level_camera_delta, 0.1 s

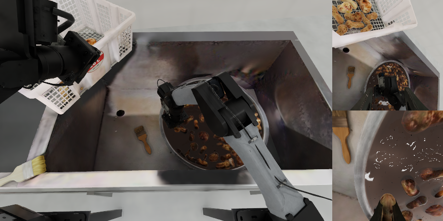R 48 765 328, 0 100 -4, 88 2 48, 12. L -188 338 332, 15 66 73, 69 -60 40, 45. Camera 552, 1 88 47, 100 -1 0

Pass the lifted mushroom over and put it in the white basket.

R486436513498517515497 L522520474507498496501
